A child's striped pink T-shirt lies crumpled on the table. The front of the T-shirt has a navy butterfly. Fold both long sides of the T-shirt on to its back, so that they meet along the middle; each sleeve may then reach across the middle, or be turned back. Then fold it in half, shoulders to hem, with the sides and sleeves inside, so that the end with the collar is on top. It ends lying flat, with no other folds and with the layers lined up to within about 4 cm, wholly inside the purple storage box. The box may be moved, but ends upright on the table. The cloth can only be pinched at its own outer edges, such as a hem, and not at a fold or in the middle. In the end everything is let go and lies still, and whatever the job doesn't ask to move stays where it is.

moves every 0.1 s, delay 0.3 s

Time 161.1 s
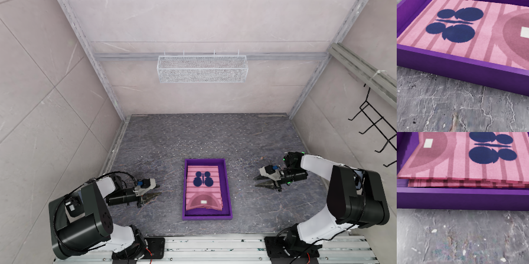C550 R563675321412547498498500600027 L458679315586541531531506405030

done
